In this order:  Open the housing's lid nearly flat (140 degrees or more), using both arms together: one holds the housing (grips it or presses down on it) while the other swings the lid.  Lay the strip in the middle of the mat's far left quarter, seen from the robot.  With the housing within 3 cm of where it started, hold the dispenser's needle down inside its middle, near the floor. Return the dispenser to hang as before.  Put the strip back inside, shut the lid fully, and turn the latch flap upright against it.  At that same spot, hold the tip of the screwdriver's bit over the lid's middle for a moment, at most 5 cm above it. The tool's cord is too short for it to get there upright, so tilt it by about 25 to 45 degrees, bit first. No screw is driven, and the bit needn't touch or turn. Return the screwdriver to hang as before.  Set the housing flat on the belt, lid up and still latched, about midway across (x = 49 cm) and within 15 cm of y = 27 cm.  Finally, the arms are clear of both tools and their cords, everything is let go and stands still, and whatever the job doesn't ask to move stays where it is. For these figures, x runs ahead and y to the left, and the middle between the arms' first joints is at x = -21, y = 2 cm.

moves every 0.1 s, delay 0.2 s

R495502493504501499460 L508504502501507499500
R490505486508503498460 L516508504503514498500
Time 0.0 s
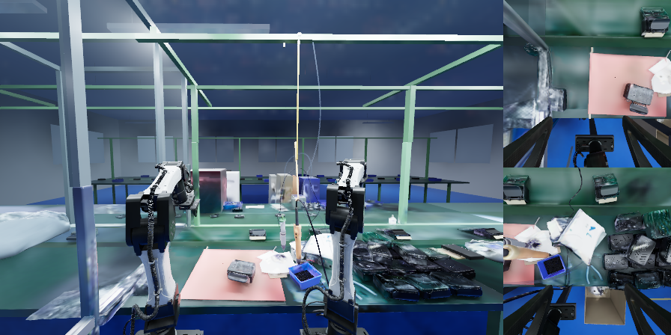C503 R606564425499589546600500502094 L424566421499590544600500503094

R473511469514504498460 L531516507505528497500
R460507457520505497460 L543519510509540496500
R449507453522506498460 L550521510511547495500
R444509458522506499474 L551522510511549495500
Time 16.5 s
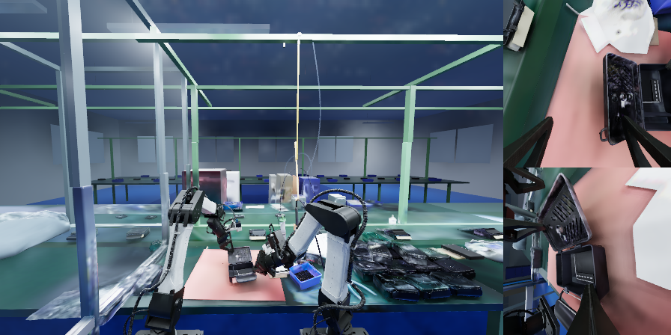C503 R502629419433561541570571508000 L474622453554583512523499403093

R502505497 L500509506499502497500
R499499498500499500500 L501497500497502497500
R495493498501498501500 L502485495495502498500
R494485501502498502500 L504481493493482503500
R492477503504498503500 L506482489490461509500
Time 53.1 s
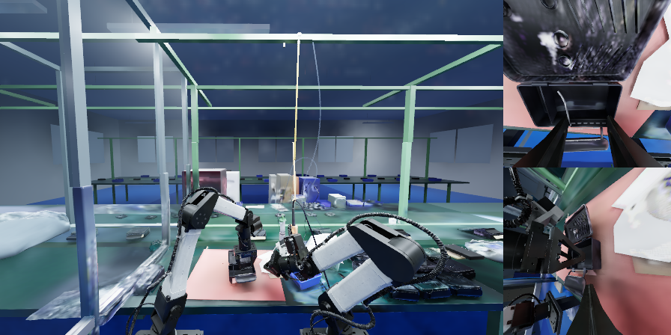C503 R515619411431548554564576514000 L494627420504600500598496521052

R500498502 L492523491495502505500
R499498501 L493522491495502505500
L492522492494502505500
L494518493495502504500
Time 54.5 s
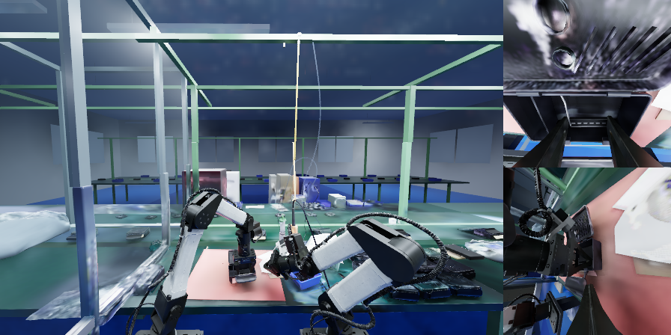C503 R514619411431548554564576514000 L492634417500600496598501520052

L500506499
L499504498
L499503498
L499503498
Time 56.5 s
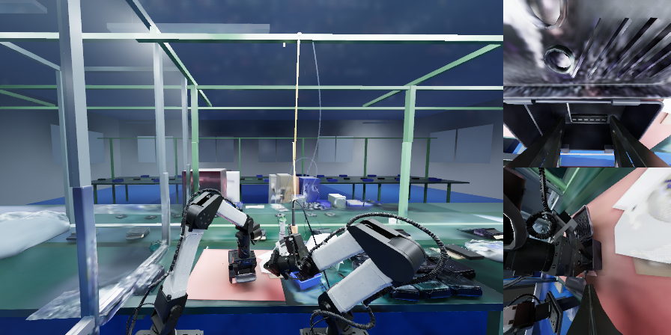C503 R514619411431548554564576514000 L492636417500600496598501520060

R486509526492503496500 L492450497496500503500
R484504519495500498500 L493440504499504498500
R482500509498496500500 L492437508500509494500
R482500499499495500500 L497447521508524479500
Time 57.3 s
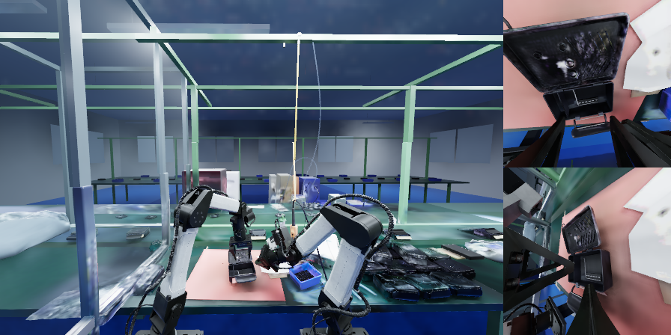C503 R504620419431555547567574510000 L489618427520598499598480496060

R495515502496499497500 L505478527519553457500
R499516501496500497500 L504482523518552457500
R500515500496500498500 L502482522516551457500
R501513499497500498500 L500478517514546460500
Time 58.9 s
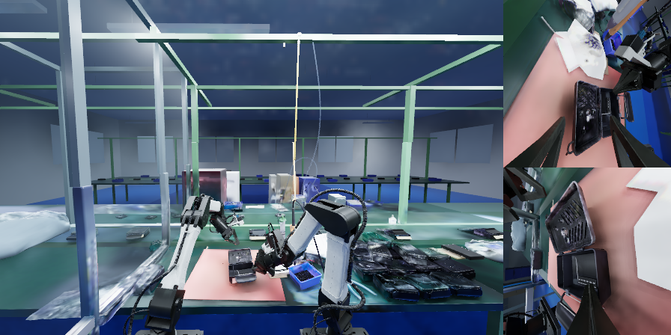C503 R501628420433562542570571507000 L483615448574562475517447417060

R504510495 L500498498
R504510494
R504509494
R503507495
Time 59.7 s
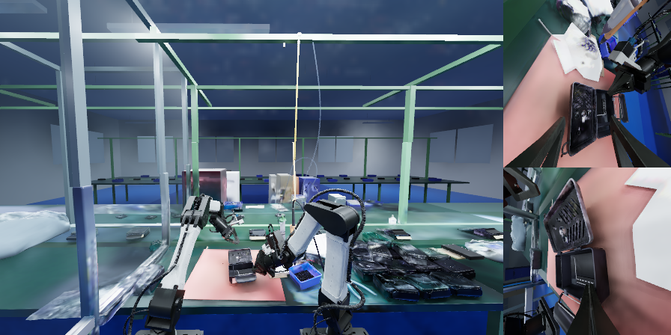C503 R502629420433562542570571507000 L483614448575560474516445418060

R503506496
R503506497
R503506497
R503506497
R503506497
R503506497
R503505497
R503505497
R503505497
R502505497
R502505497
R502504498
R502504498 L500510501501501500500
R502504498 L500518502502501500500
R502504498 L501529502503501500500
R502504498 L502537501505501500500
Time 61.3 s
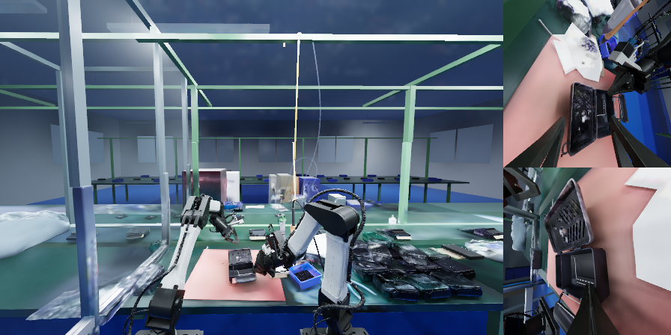C503 R502629420433562542570571507000 L483614448575560474517444419060

R502504498 L503539494504501500500
R502504498 L504536491504501499500
R502504498 L504526489503501500500
R502504498 L503516491502501500500
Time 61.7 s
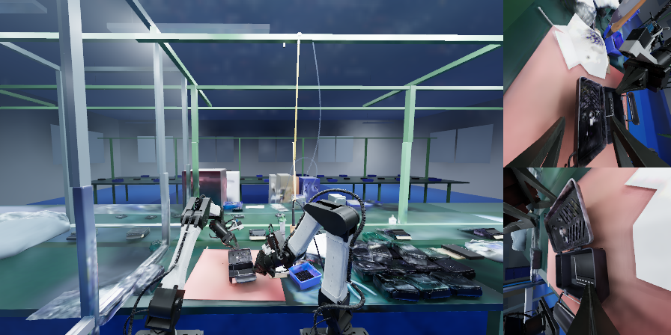C503 R502629420433562542570571507000 L483625446575560474517444419060

R502504498 L504502491
R502504498 L505493489502502500500
R502504498 L505483485502503503500
R502504498 L505471484504505506500
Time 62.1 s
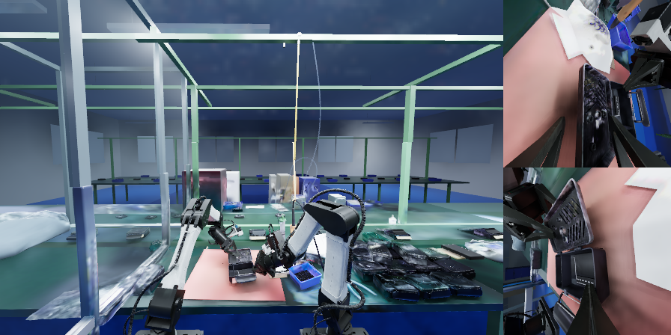C503 R502629420433562542570571507000 L482630443575560473517442420060

R502504498 L503462476507508513500
R502504498 L500456468507510520500
R502504498 L504457464512508516500
R502504498 L507460461514505510500
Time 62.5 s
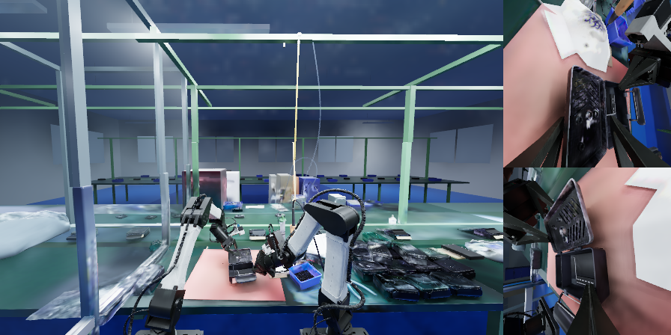C503 R502629420433562542570571507000 L484623441568569473518450415060

R502504498 L508471456514501503500
R502504498 L509479462515499498500
R499498498500499500500 L508490468512499498500
R497492498501499501500 L507496473509499499500
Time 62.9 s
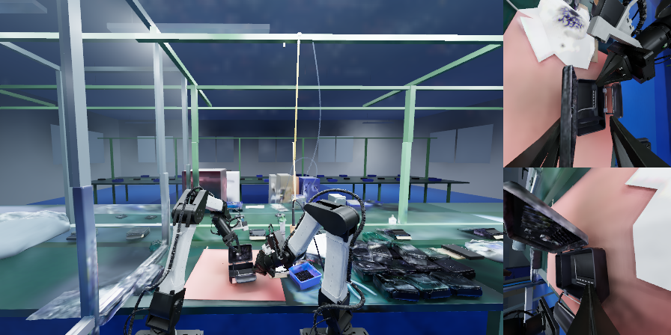C503 R502629420433561542570571507000 L485613427562576478518460410060

R497485499502499502500 L507500479506500499500
R497478501504500503500 L506502481505500499500
R504474502506502504500 L506502485506500499500
R509470504508504505500 L506503485506500499500
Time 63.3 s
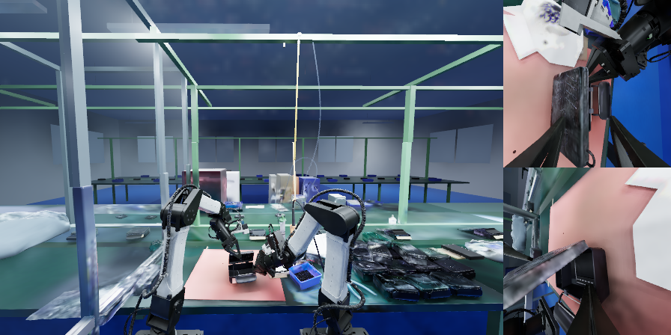C503 R502629419433562541570571507000 L487614419562576480519461410060

R513468505510505507500 L506504487507501498500
R515467507511506508500 L506506488507501498500
R516467496513504509500 L506508489507501498500
R515465486516502511500 L506509490507501498500
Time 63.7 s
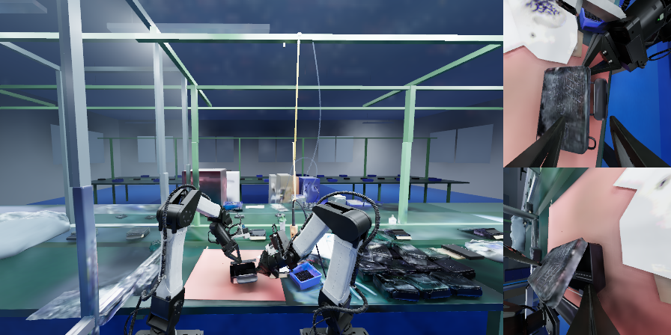C503 R508628416435562543571571504000 L488617414562576480519461410060

R523464487519506500500 L505509493507501498500
R533465494521511489500 L505509495507500498500
R545454508527519472500 L504508496507500498500
R557450513530525458500 L504507496507501498500
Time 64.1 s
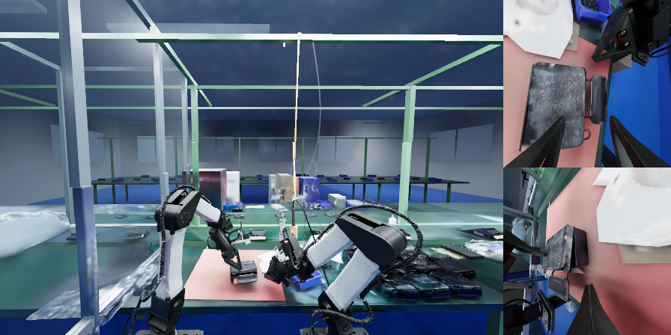C503 R518626409439560551573568506000 L488622410562576480519460410060

R557439518533527454500 L503504497507501499500
R555421524537528456500 L502504496505501499500
R552414523539528460500 L502504495504501500500
R550411519540528464500 L502504495504502500500
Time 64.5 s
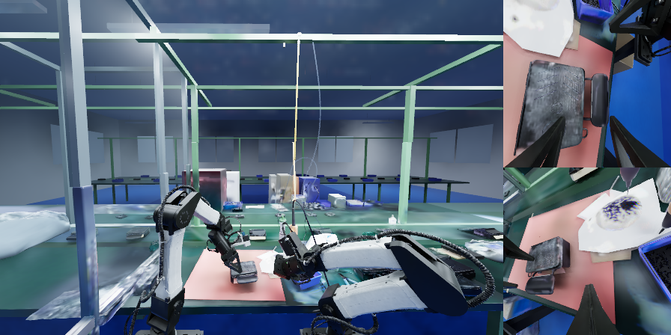C503 R531618408476564573596529507000 L488622410562576482520462410060

R545422521536523478500 L502499492505502501500
R541432523531518491500 L502494490507502502500
R538445525527513502500 L503488492517501504500
R534451526526508509500 L504482498526500504500
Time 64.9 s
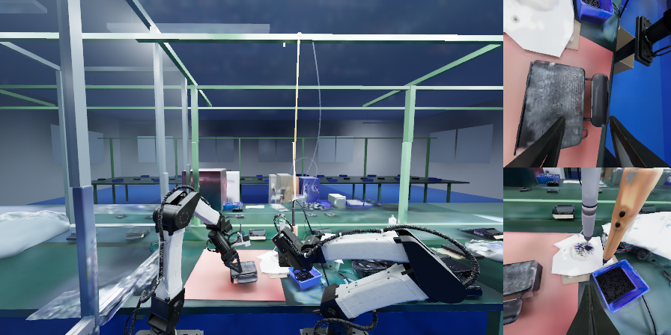C503 R543604413508545589600492494000 L488623409562577482520463409060

R526461520521506509500 L504479507540498505500
R516465515517504508500 L506481516550496506500
R501465511515500508500 L505485515554495507500
R494467509514498509500 L505485515555493507500
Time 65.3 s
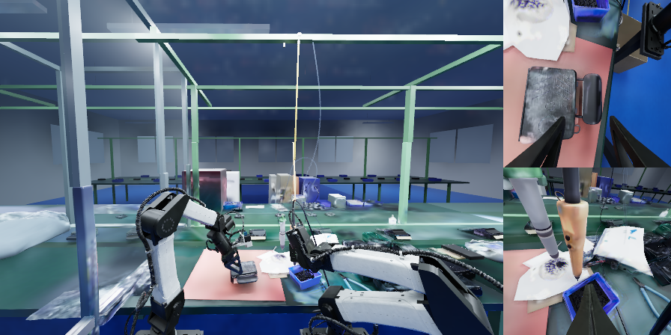C503 R558601417522535591598490480000 L489618405556583502519490402060

R492466508515498511500 L504485515550493505500
R492465507515499512500 L504482514546493502500
R493465507515499512500 L504485512533495499500
R493465507515500513500 L506488506522498497500
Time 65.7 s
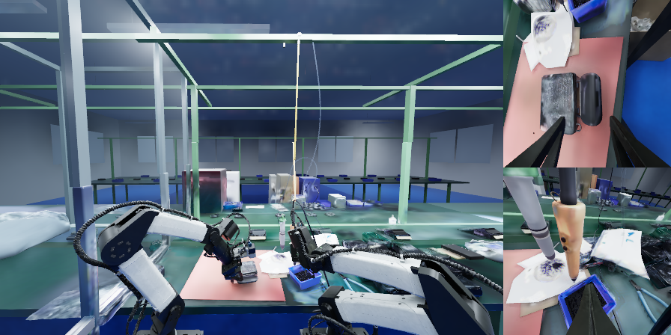C503 R558602418522535591598487482000 L490619401547581535513533406060

R493468507513500512500 L506486509515498495500
R494472506511500510500 L506486509511498494500
R495477505509500508500 L505485510510497493500
R496481504507500506500 L505486509510498493500
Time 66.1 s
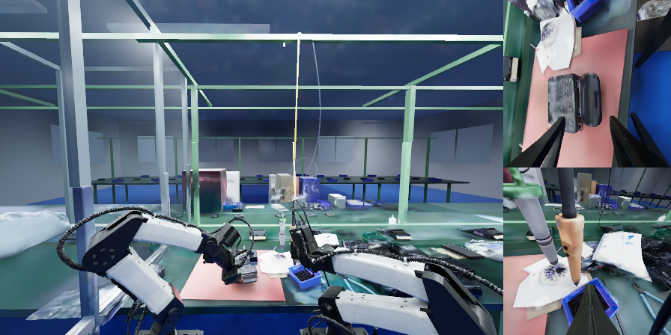C503 R557598418520530593598494481000 L491620400545578543511543410060

R497487503505500505500 L506486509509498493500
R499493502502500503500 L506486508509498493500
R500498500 L507486507508499493500
L506489506506499494500
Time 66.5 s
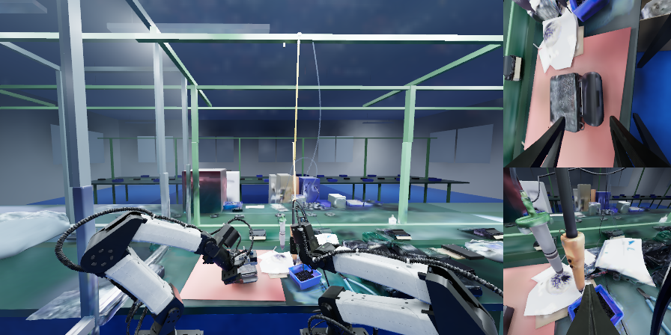C503 R557593419518525595598500481000 L490619401545577545512545412060

R500502499 L505492505504499496500
R500503500 L503495504502499498500
R500503500 L502498502
R500503499
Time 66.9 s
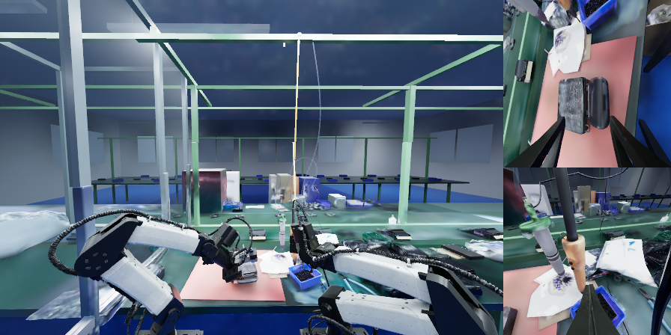C503 R556593420518525595598501481000 L492617403548572550515549414060

R501502499
R501502499
R501502499
R501503499
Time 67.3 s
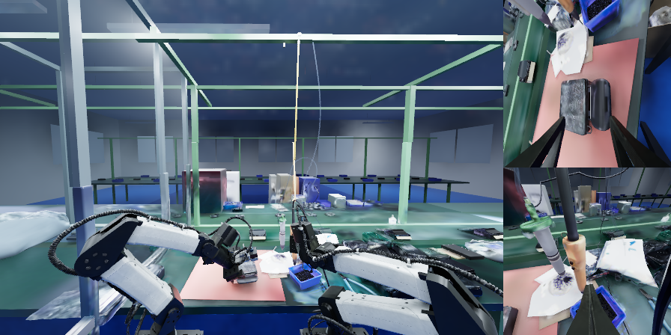C503 R556593420517525595598501482000 L492616403548571551516550415060

R501502499
R501502500
hold
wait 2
R500500500500500499540 L501504501500501500534
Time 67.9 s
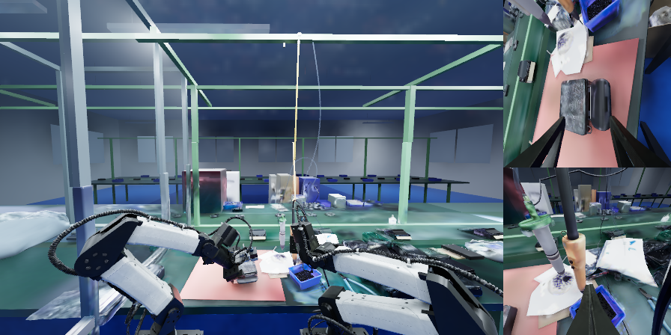C503 R556593419517526595598501482000 L492616403548571551516550415060

R500500500500500499540 L502507502500501499534
R500500500500500499540 L505512504501502498519
R500500500500500500519 L507516507502503497500
R500500500500500500511 L507518508502504498500
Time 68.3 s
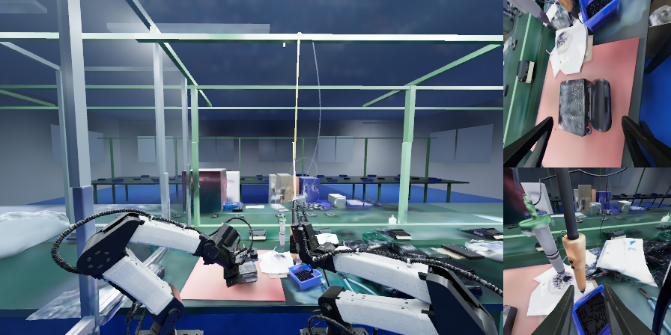C503 R556593419517526595598501482046 L492618403548572550516549415093

L507516510502504497500
L504510512502504497500
L502508513502504498500
L501504511502504499500
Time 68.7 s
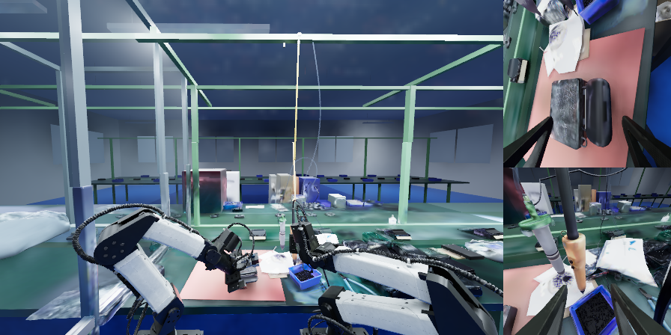C503 R556593419517526595598501482057 L493625406548572550516549414093

L501503507502504499500
L500499504501504500500
L499495504500504500500
R498497506501500501500 L498491505499504501500
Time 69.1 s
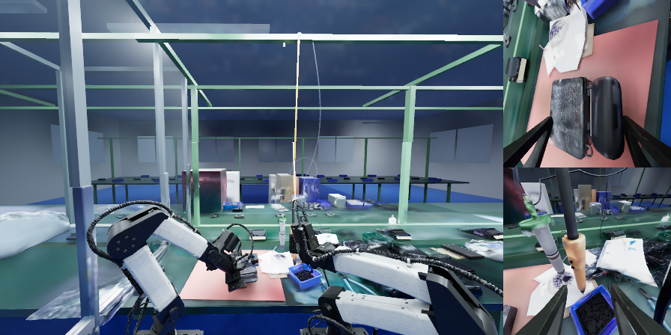C503 R556593419517526595598501482057 L493626409548572550516549414093

R495494512503500502500 L497486506499504501500
R491492522504500502500 L498481508498504501500
R486489529505499503500 L498479509499504501500
R486488531505498503500 L498477513500503501500
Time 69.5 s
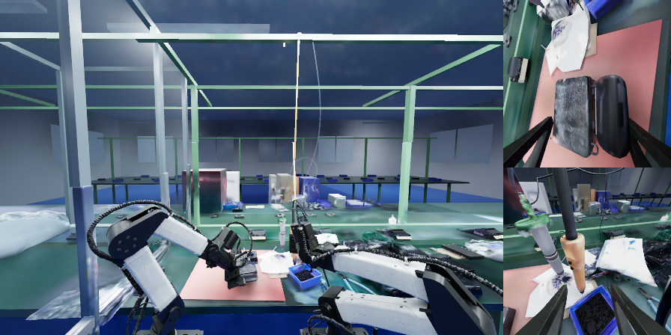C503 R556594421519526595598500480057 L492624410548573549515548414093

R488487531506497503500 L498478515500504500500
R492487528506497503500 L498482515500504500500
R495489526505497503500 L498486515500504500500
R496488524505497503500 L499492513499504501500
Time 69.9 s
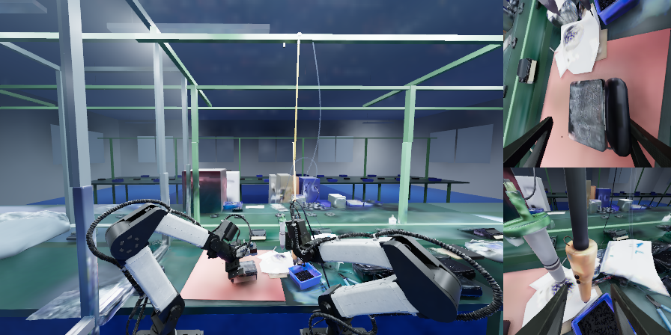C503 R554595430520528594598498480057 L491617416549571551517549415093

R497490522505497502500 L499494513500504501500
R497493516503498501500 L499496513500504500500
R497495511503498500500 L499497512500504500500
R496494507503498500500 L500497511500504500500
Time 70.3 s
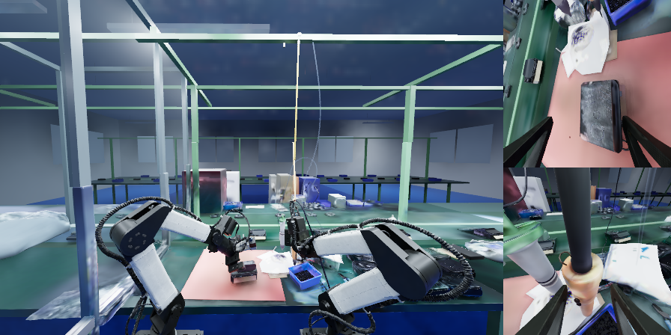C503 R555595435519529594598499480057 L491616421549572550516549414093

R497493506503499501500 L501495510501504500500
R497494505503499501500 L502494507501504500500
R497494505503499501500 L502494505501503500500
R497495505 L502494504501503499500
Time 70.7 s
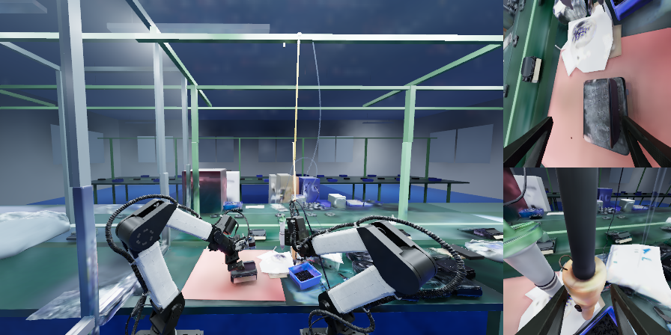C503 R555595436519528594598499481057 L490617423548573549516548414093

R497495505 L501495503501503499500
R498495504 L501495498501503500500
R499495503 L500496493501503500500
R499496501 L496496488
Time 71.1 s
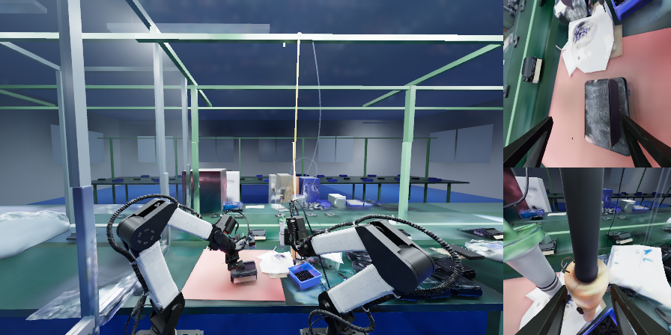C503 R554595437518527594598499481057 L490617423548573549515548414093

R499498501 L491495483500501500500
L489498477493504496500
L488505472485508493500
L485512472475511487500
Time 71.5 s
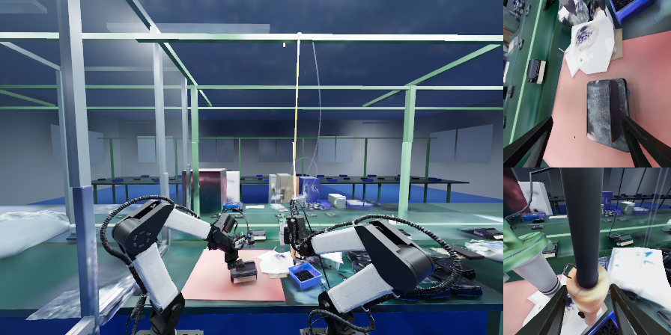C503 R554593437518526595598500481057 L490613422550570551516550415093

L481514472470513483500
L483515477469511483500
L488516482469510484500
L497512488474508487500
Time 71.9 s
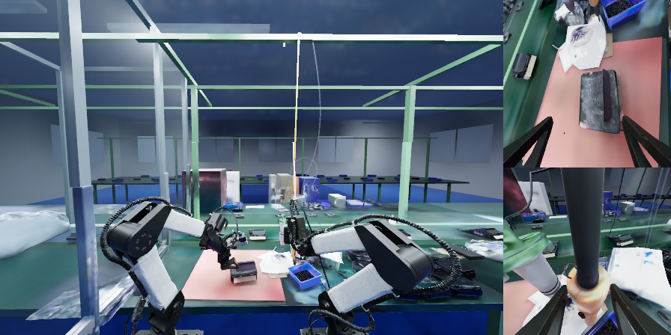C503 R554594437518526595598500481057 L481617419560572533520527406093

L500509493479506489500
L503506491485505493500
L502505492489504495500
L502501491493503496500
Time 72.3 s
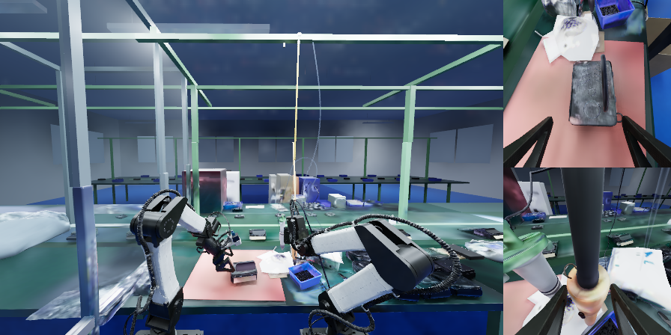C503 R554594437518526595598500481057 L479622421567572517519506402094

L501499491494503497500
L501498490495502497500
L501498490495502497500
L501498490495502497500
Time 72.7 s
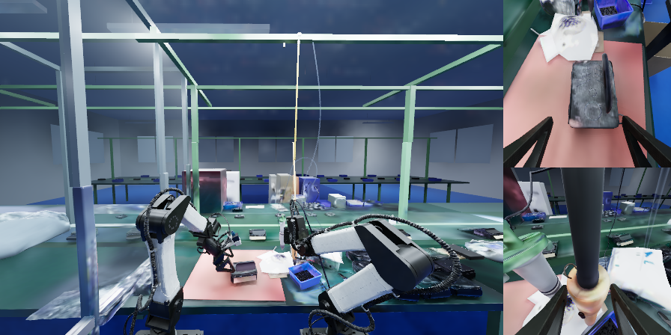C503 R554594437518526595598500481057 L480623421568572516518504402094

L501498490495502497500
L501499491495502498500
L500499494497502498500
L500499497
hold
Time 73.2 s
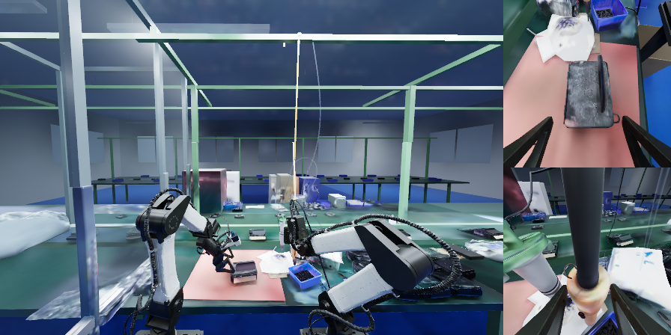C503 R554594437518526595598500481057 L480622419570570512517500401094

hold
hold
hold
hold
